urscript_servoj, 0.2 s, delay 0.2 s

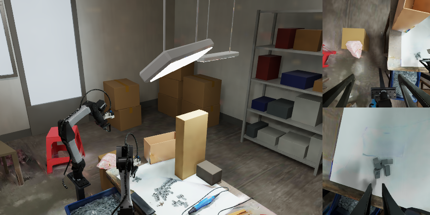R joints 55 116 86 -47 9 36, 272 27 47, 26 10 -96, 30 -95 -1, 22. L joints 12 77 97 -83 6 12, 276 354 296, 46 0 -89, -2 -100 -1, 93. Camera -526 -1172 1089, 62 70 -35, 75 -67 0
servoj([0.9520, 2.0230, 1.4940, -0.8125, 0.1517, 0.6242]) # right
rq_move(194) # right
servoj([0.2167, 1.3458, 1.6957, -1.4556, 0.0998, 0.2151]) # left
rq_move(0) # left

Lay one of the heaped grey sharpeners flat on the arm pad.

servoj([0.9020, 2.1103, 1.5555, -0.8417, 0.0486, 0.5597]) # right
rq_move(196) # right
